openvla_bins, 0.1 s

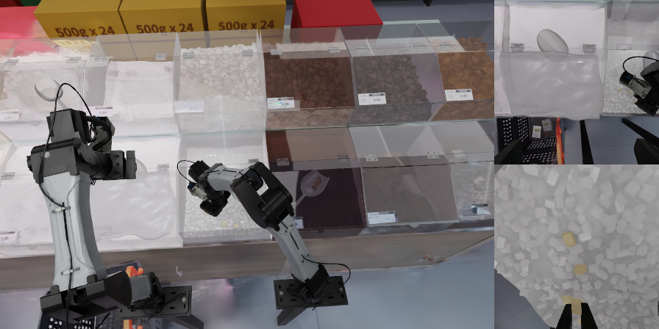R -114 168 1060, -6 54 84, 52 -70 49, 9. L -336 9 736, -4 8 100, 100 -6 5, 92. Camera 1064, -1 -55 -84

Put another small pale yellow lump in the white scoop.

135 121 133 138 123 118 12 128 128 128 128 128 128 255
